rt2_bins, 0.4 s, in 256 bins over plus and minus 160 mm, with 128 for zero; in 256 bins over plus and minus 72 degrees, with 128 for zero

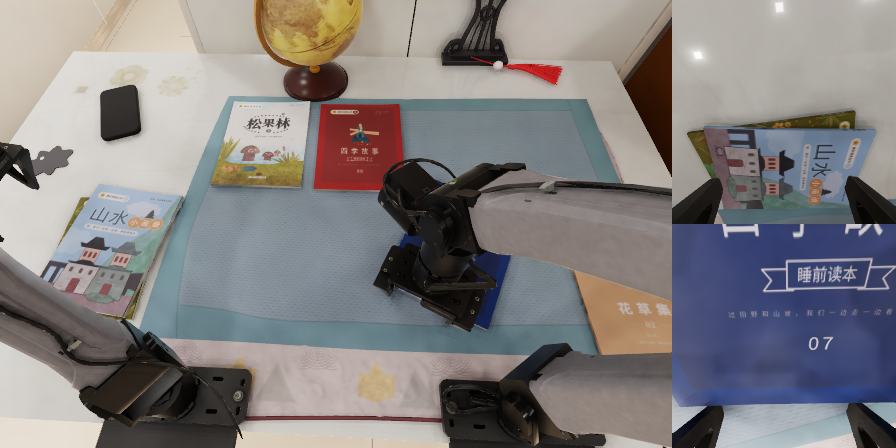R 141 -111 12, -5 2 -100, -43 -90 0, 92. L 228 506 105, 1 0 -100, 99 -11 1, 91. Camera -45 -5 545, 51 5 -86, 5 -100 -2

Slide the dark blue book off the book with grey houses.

0 150 120 128 128 128 128 0 128 128 128 128 128 128 0
